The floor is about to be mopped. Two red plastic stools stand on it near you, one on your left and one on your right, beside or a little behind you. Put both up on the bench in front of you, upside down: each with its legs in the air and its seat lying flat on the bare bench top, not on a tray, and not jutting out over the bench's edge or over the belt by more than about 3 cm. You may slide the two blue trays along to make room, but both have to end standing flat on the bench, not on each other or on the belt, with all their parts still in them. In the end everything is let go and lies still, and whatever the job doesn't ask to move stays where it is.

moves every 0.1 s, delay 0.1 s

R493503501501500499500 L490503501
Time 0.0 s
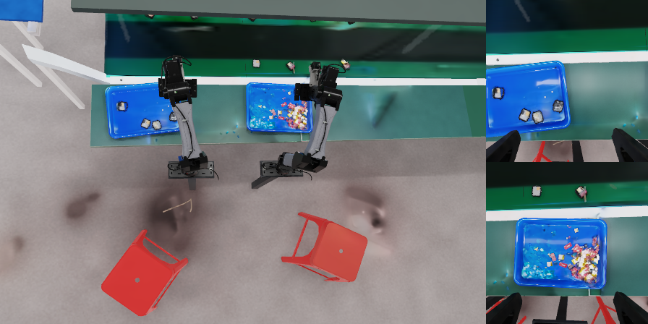C577 R613806386495589545600504504092 L484806383497588548600501504092

R485507503501499499500 L479507501501499499500
R477511504502499498500 L468511502502499498500
R473510505504500497500 L463514504502501497500
R477505505506501497500 L469511507503503497500
R479504507507503496500 L470512509504505497500
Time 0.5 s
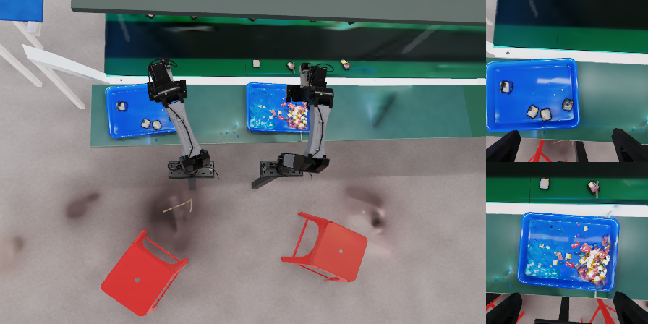C577 R604812387494591542599503510092 L472810382494588547599500512092

R479505509507503496500 L469514509504505496500
R476508509507503496500 L465514509505505496500
R483505508507504497500 L474511509505505497500
R484504508508504497500 L475511509505506497500
R482504508508504497500 L472511508505505496500
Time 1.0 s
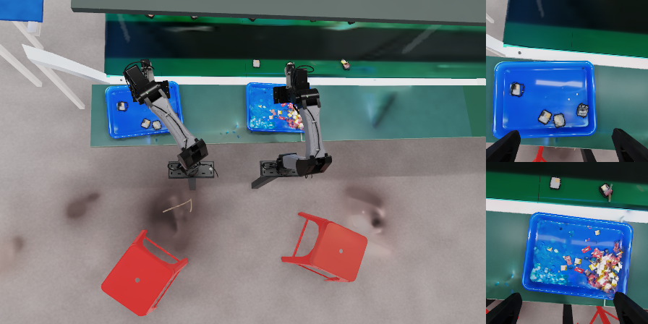C577 R594817388496590544599497513092 L458815383497587549599496514092

R477507508508502497500 L464514508505503496500
R483504508507503498500 L472511508505503497500
R484505509508504498500 L473508509506504498500
R482506510508503497500 L471506509507504497500
R476511510507502496500 L463509509507503497500
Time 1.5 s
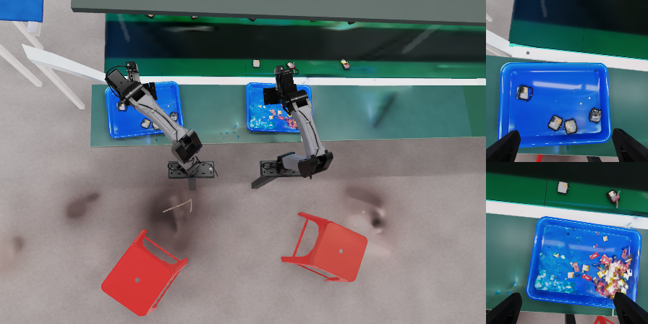C577 R585821389499588548599493515092 L445821383500586550599492515092

R482508510506503497500 L470506510507503498500
R483511511506503497500 L471504510507503498500
R482514511506503496500 L470503510508503498500
R476517511506501495500 L462506510508501497500
R481513511506502496500 L470506508507501497500
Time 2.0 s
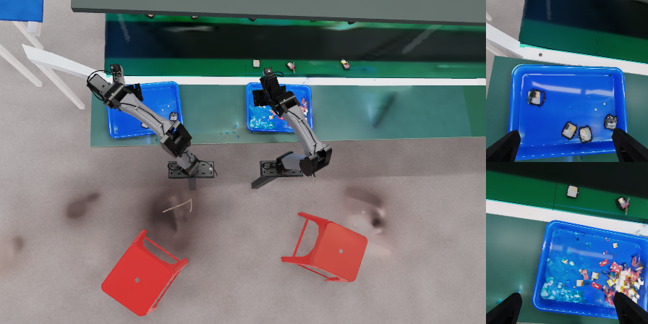C577 R575827390501586552598488518092 L431828384502585553598487517092

R483513511507502496500 L471507509507502497500
R482513511507502496500 L469506509508502497500
R477517511507501495500 L462509509509501497500
R482514510506501496500 L471509507507501497500
R484516509507501496500 L472511507507501496500
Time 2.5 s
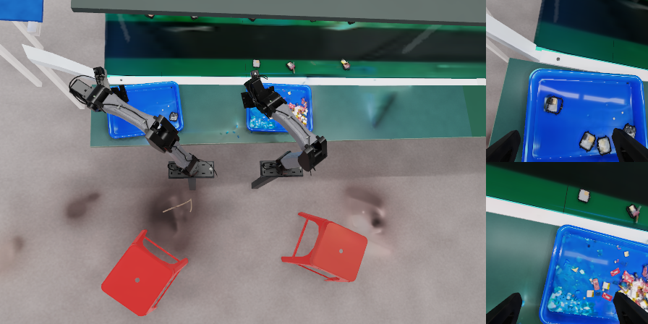C577 R565834392503584555596482521092 L416834384504583556596482520092

R484516510508501495500 L471510509508501495500
R479519510508500494500 L465513509509500495500
R483516509507501495500 L473513506508500494500
R486517509508501495500 L476517505508499493500
R488518509509500494500 L476516507509499493500
